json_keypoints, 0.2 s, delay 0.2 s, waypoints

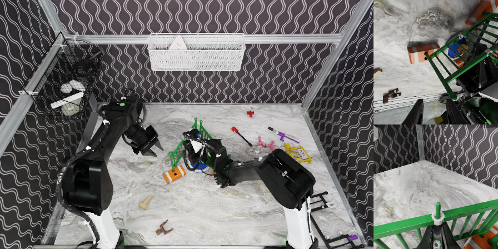R 407 68 116, 69 69 -23, 71 -71 1, 11. L 329 173 177, -2 -50 -86, 52 -74 42, 32. Camera -125 56 891, 63 1 -78, 0 -100 -1
{"right": {"points": [324.1, -14.1, 143.7, 396.0, 79.2, 116.1, 417.8, 57.4, 116.4]}, "left": {"points": [331.8, 233.2, 281.1, 342.5, 153.8, 188.2, 315.4, 192.3, 166.6]}}

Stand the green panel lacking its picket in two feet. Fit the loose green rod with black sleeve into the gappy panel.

{"right": {"points": [323.4, -17.9, 126.5, 398.0, 70.8, 93.8, 412.4, 56.4, 93.9]}, "left": {"points": [331.5, 233.5, 280.8, 341.8, 154.0, 187.8, 315.0, 192.3, 166.3]}}
